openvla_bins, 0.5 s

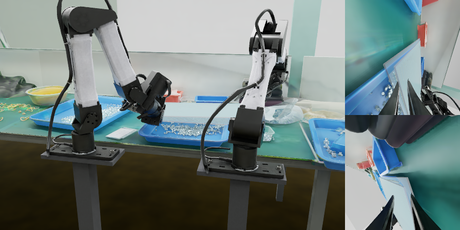R 268 -48 1319, -64 49 59, 49 85 -18, 31. L -49 0 1194, 17 20 96, 24 -96 16, 14. Camera 418, 0 -95 -30

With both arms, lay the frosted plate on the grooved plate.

143 114 110 129 126 127 80 130 119 125 126 127 131 68
